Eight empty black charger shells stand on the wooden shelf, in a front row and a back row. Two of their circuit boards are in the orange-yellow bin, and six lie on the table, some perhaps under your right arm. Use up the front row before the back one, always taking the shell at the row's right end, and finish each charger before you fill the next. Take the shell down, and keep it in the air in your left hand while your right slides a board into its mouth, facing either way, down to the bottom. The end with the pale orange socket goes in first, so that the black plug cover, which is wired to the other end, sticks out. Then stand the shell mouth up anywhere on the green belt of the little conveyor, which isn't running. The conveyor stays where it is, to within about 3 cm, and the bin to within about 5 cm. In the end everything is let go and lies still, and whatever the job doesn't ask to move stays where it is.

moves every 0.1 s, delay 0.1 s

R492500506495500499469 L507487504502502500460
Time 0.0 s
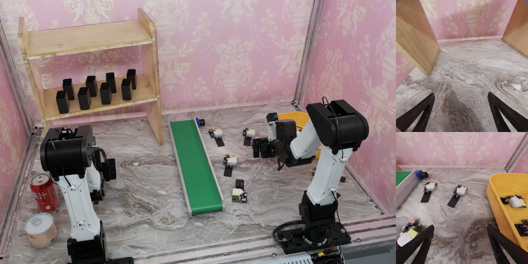C535 R563699514479546586597500523095 L414700484470537588595510528095

R484499511491500498469 L514474509503504499460
R479497517489500497483 L517464511504505499472
R477498518487501497500 L520457515506506498492
R480505515483502496500 L520461514504506497500
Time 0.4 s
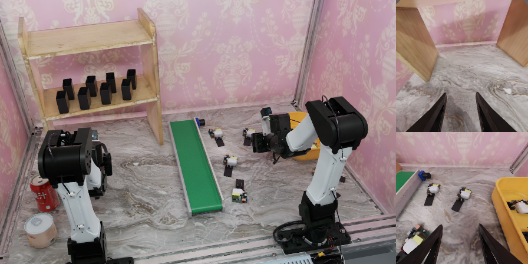C535 R557697519478552583597500526064 L418689487474532591596509525049

R482509511482503496500 L520469511501506497500
R482509511481503495500 L521469511501506497500
R482509510481503495500 L522466511502507497500
R482509510482503495500 L522466511502507497500
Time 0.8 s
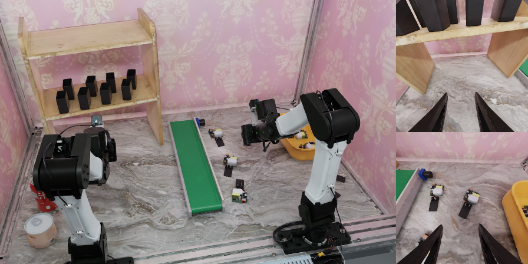C535 R548696526480566573597501526064 L425677492480528594598507519049

R482508509482503495500 L522464511503507497500
R482508508481502495500 L523462512503507497500
R483507508482502495500 L523463511503507497500
R481506509481502494500 L523461512503507497500
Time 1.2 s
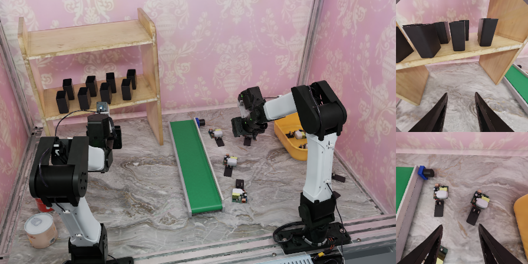C535 R542696531482575564597501525064 L430668496486525596599505513049

R478506509480502494500 L523460512504508497500
R482507505482502494500 L519467509503507497500
R483508503481502494500 L517470511503506497500
R483509502479502493500 L516473514503506497500
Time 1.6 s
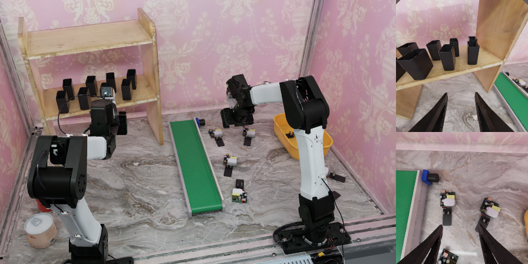C535 R534695537485584552597501525064 L435658500492521597600503507049

R481507506479502493500 L515475519503506497500
R482507502480501494500 L513481522502505498500
R487509494482501494500 L510491521500504498500
R491511491484501495500 L509495518499503498500
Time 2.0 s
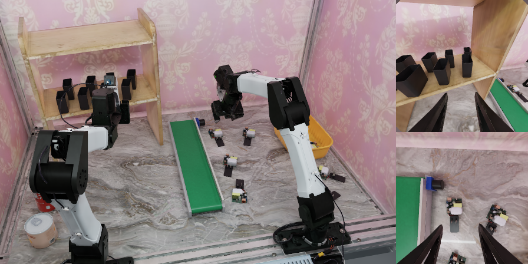C535 R526694544489590541597501525064 L438651506496517598600502504049

R494512490487501496500 L507495516
R494513491491501497500 L506494514
R496513492493501497500 L506495513
R495512495495500498500 L505496511
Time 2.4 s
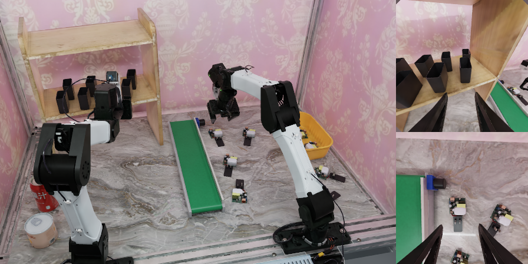C535 R524697543491594534597500524064 L439651510497518598600502503049

R495512498497500499500 L505496511
R496512498497500499500 L505496511
R496512499 L504495511
R496514499 L504496511
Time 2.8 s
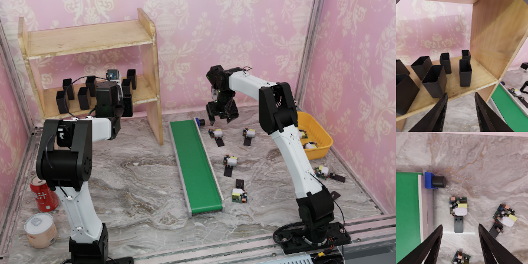C535 R523699544492594533597500524064 L439651513497518598600502503049

R496511499 L504496508
R496507499 L504496505
R496505499 L503496503
R496505499 L503496503
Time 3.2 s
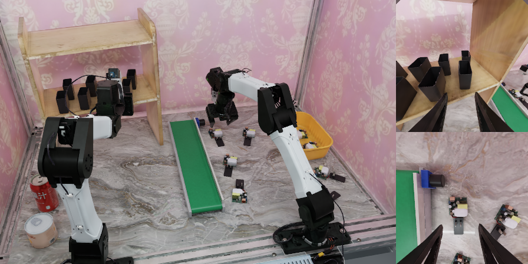C535 R523700544492594532597500524064 L439651515497518598600502503049

R496505499 L503496503
R496505499 L503496503
R497504499 L503497502
R498502500 L502499501
L502501500
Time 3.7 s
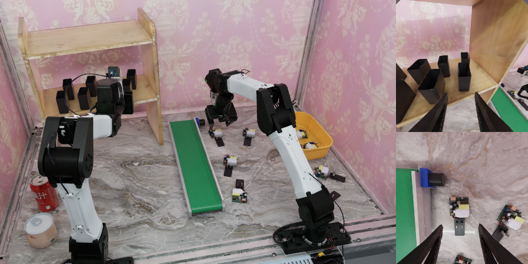C535 R522702543492595531597500525064 L439650515498518598600501502049

hold
hold
R501501499
R501501499
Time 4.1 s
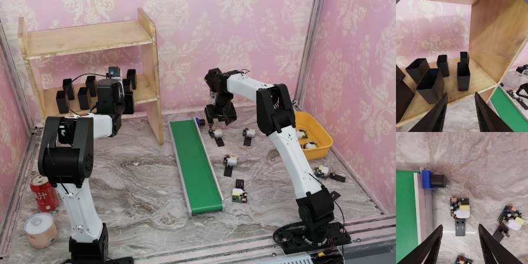C535 R522701544492595531597500524064 L440650515498518598600500501049

R501501498
R501501499
R501501499
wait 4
R500507500 L502501507500498500500
R499514500 L505502513
R499519500 L505503517500497500500
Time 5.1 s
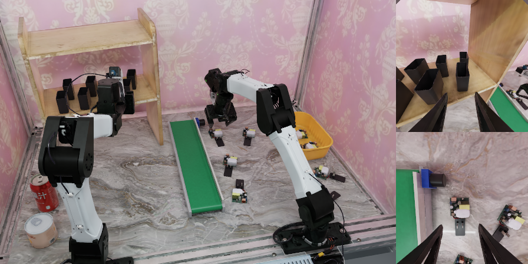C535 R522702544492595531597500524064 L442650517499519598600500500049

R498521501 L501503516500495501500
R497518503 L497500513501495501500
R497516504 L495497511501495500500
R497515503 L493497510502496500500
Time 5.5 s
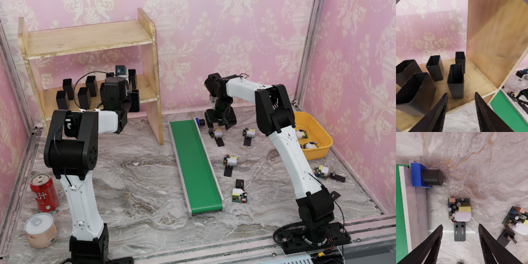C535 R522707544493595531597500524064 L443652522498520598600501502049

R498514502 L492498509501497500500
R498511501 L492499506
R499511501 L493499506
R499512501 L495498506
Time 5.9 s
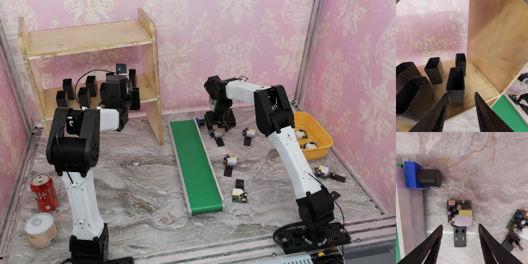C535 R522709544492595531597500524064 L443651524497519598600501503049

R500513502 L494500508
R502515502 L494501508
R502512502 L494502506
R502509501 L493501503
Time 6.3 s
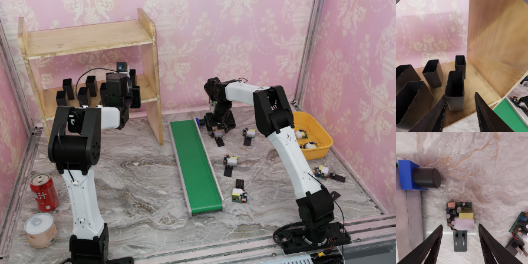C535 R522712544492595531597500524064 L443651526497519598600501503049

R501507501 L493500501
R501506501 L493500501
R502506501 L493500501
R502506500 L493500501
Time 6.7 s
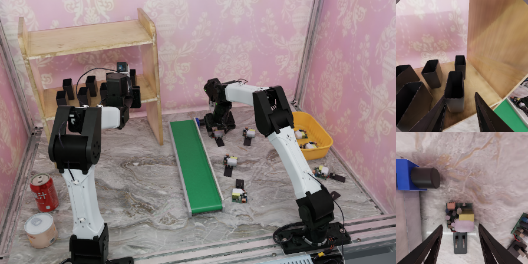C535 R522712545492595532597500524064 L443651526497519598600501503049

R501505500 L494500501
R501503500 L496501501
R500501500 L498501500
hold
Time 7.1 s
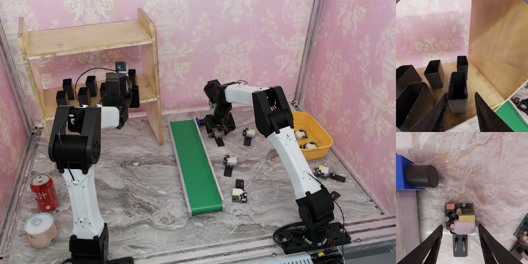C535 R522713545492595531597500524064 L442651527496519598600501503049

hold
hold
hold
R500499500500500500494 L497500500500500500494
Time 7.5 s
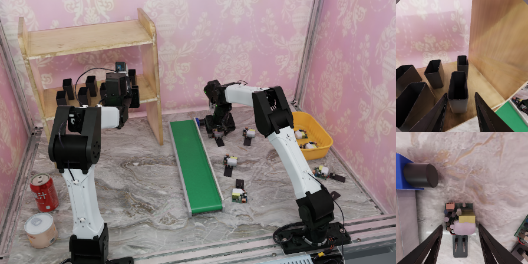C535 R522713544492595531597500524064 L442651527496519598600501504049

R500499500500500500494 L496500500500500500494
R500499500500500500488 L496500500500500500488
R500499500500500500488 L499500499500501500488
R500499500500500500488 L502500499500501500488
